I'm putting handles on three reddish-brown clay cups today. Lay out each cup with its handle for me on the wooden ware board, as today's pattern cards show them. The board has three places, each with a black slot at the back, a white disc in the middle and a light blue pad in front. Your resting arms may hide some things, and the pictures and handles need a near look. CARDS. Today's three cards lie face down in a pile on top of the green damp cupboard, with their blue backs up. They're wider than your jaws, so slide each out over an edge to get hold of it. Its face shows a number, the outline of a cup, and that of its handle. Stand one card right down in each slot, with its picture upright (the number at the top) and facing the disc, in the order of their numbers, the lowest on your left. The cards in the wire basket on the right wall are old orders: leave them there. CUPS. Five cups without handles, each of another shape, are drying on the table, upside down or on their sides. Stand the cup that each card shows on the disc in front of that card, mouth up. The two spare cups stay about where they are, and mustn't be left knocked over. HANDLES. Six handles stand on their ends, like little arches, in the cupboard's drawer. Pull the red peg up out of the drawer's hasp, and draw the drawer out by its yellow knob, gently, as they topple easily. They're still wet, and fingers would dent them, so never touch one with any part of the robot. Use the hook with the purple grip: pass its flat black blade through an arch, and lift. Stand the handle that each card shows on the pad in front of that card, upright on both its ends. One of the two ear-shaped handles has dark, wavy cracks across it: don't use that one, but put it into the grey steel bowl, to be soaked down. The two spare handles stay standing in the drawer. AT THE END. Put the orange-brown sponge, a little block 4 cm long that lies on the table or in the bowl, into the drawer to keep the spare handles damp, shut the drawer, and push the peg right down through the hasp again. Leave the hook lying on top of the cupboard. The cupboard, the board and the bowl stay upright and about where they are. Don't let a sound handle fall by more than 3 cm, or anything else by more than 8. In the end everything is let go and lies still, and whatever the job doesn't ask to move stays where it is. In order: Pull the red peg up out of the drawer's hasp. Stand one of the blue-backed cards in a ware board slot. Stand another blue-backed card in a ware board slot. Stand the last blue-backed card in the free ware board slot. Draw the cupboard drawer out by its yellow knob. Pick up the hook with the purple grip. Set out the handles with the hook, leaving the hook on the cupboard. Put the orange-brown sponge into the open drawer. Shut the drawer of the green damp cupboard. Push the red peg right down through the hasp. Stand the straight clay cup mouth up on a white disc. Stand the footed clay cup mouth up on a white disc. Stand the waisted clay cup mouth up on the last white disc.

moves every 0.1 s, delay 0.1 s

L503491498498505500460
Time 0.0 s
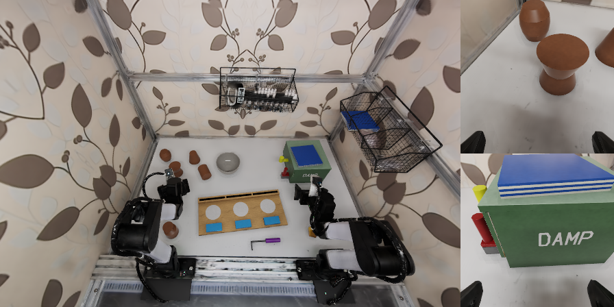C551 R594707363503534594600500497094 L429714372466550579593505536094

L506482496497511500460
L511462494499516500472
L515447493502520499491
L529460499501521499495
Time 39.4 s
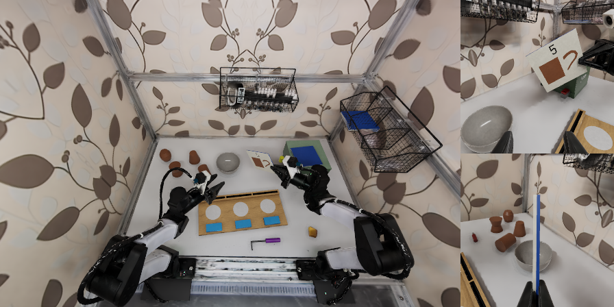C551 R547673368420507560559491580004 L492674353575500566566500425044

R496476502506500505497
R499477503507500504497
R500477503508501504497
R501477503508501503497
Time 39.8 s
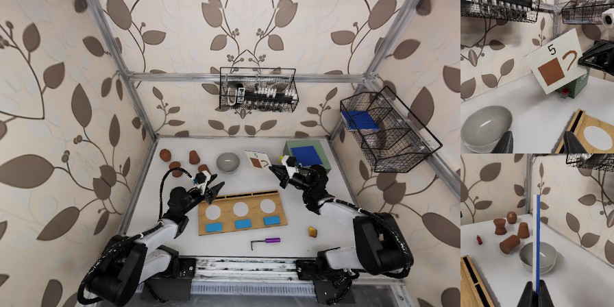C551 R545673367419507559558494581004 L492674353575500566566500425044

R501477503508501503497
R501477503508501503497
R501480502507501503497
R501485501506501502497
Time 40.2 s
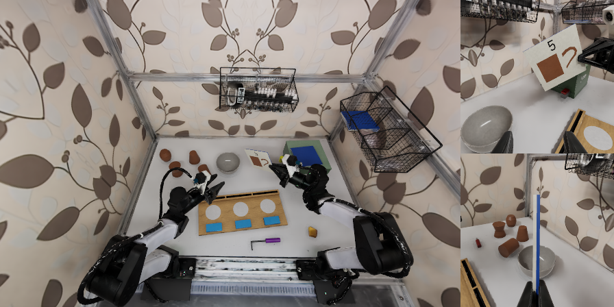C551 R545671368419504559559493581004 L492674353575500566566500425044

R501491500504501501497
R501494500
R501496500
R500498499
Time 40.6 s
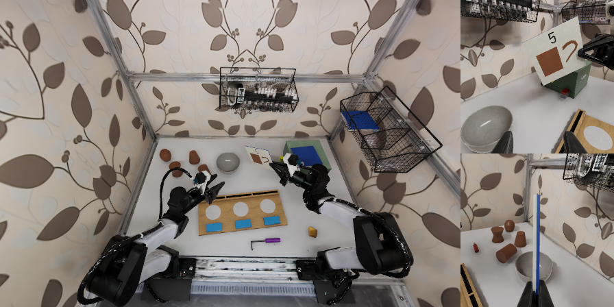C551 R545668368419500559559490580004 L492674353575500566566500425044

R500498499
hold
hold
hold
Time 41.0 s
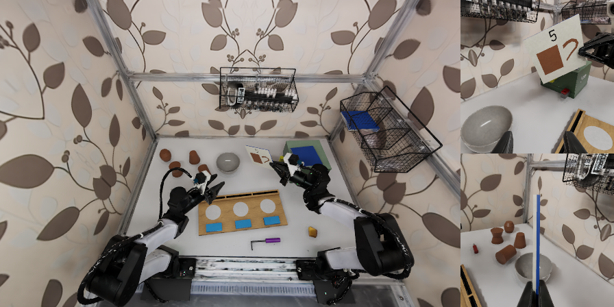C551 R545667368420500559559490580004 L492674353575500566566500425044

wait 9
R500508500498496496497 L503494502504505502500
R500515499496493492497 L506488504508510504500
R498515499496489488497 L511487509510517506500
R495516497495485486497 L513484513511522507500
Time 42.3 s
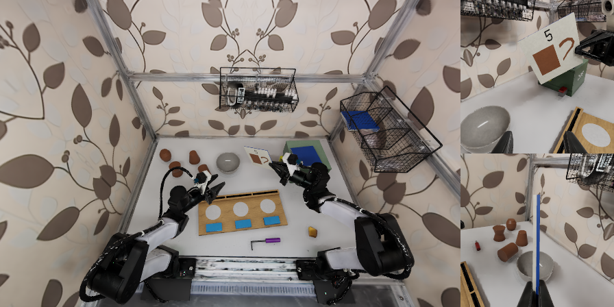C551 R544668368418503557556488582004 L493675354578501562562501422044

R493516496495483485497 L516490514508526507500
R491519495494481484497 L517496512505528508500
R488524494492480482497 L517499511504529508500
R486528493491480481497 L516500510504529509500
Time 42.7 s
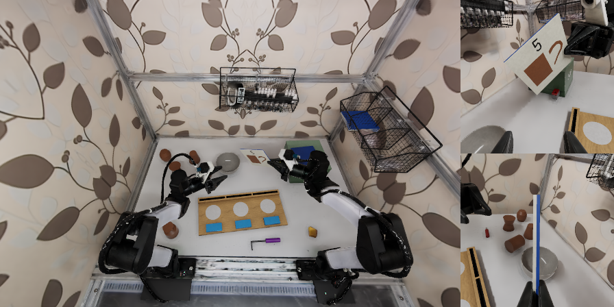C551 R542665369412514545542480588004 L497671361589502545544510411044

R488528492491481480497 L514500510503529508500
R490528491491481481497 L513502509502529508500
R490521492492483485497 L515503506501529507500
R490514495493484489497 L518504502500530507500
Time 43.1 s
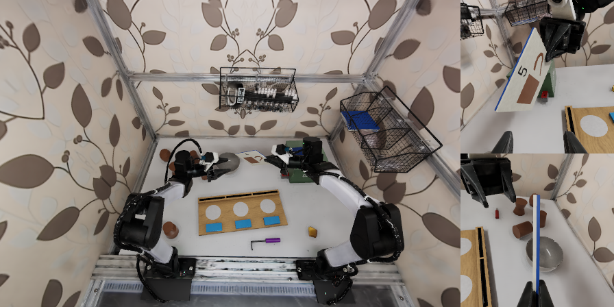C551 R539666372411532533525474593004 L502668368598506520519520404044

R493514492493488493497 L521502503500527505500
R495514490493492497497 L521502504499523504500
R498517487492494499497 L519505500497518503500
R498515489492495500497 L517510495494511503500
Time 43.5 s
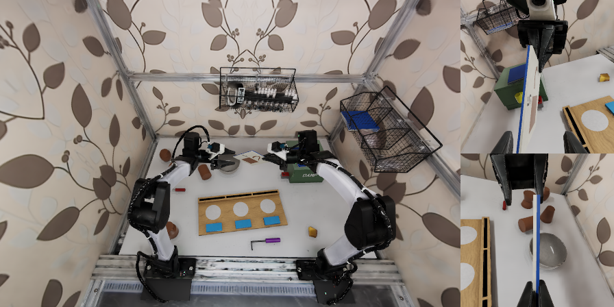C551 R537666373412539526516472595004 L508665374599511499496529404044

R498513491493496501497 L514513491492506502500
R498512493493496501497 L513512491492504501500
R498510494494497502497 L512512495493502501500
R498508496495497501497 L510513499493500501500
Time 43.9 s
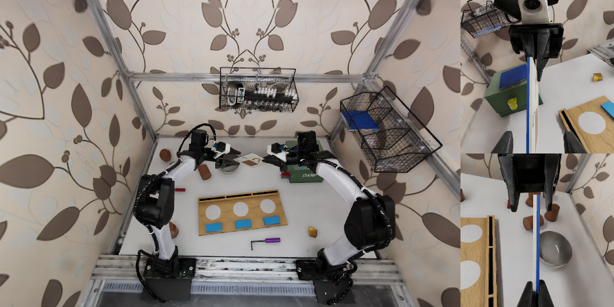C551 R537668371412540523514475596004 L513665373599512492489530405044

R499504497497498501497 L509515500493499502500
R499502498 L509515501493499502500
L509514501493499502500
L507514501493499502500
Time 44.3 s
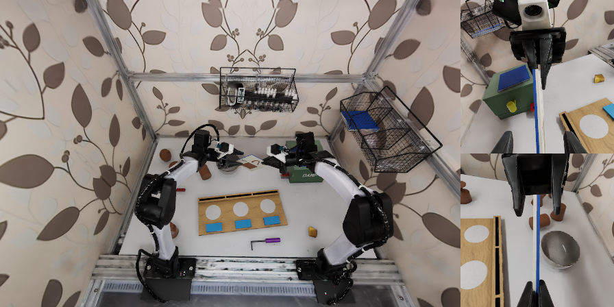C551 R537670370411540520512479597004 L516666373599513493489530405044

L504514500493499502500
L502514500493500502500
L500513499493500502500
L500513499493500502500
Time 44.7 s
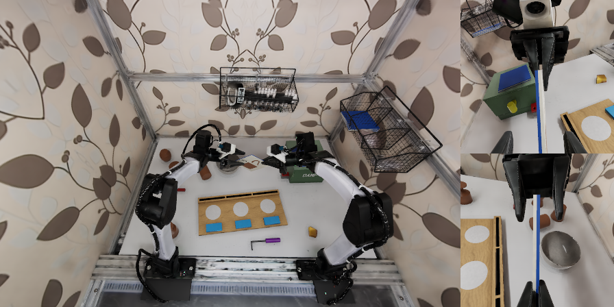C551 R537670370411540519512479597004 L518666373599513494490529405044

L500512499493500502500
L500512499493500502500
L500512498493501502500
L500509498495501501500
L500505498497501501500
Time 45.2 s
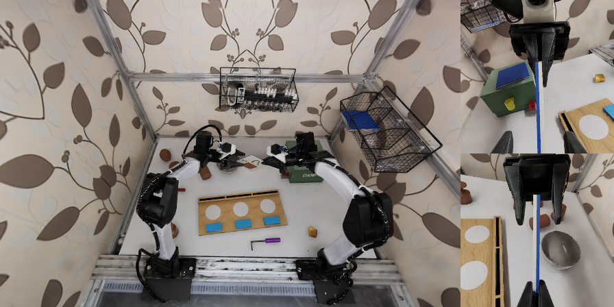C551 R537670370411540519512479597004 L518669373599514493490526404044

L500501498
hold
L500498499
L500497500
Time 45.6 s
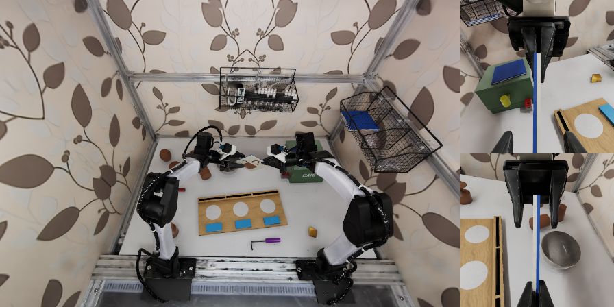C551 R537670370411540519512479597004 L517670373599515493490522403044

L501497500
L500497500
L500497500
L500497500
